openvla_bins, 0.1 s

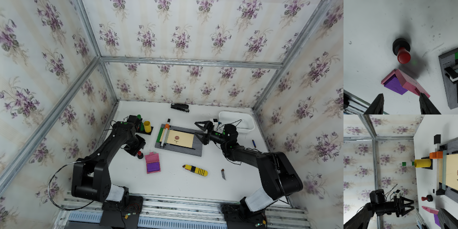R 143 84 842, -85 -32 42, 8 70 71, 88. L -184 206 834, 13 61 79, 57 -69 44, 47. Camera 889, 1 -65 -76

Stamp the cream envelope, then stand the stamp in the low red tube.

128 128 128 128 128 128 239 124 126 131 121 127 117 124
